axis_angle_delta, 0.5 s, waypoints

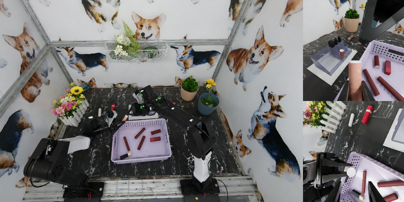R 356 57 198, 16 73 -66, 38 -66 -64, 41. L 337 119 145, 50 -84 -22, -85 -52 5, 18. Camera -129 -44 889, 64 -2 -77, -3 -100 0

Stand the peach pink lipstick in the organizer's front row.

right position: -0.2 0.3 0.7; rotation: 0.85 -0.03 0.53 1.8; gripper: 4.1
left position: 0.8 0.1 0.9; rotation: -0.02 -0.93 0.37 2.7; gripper: 0.4
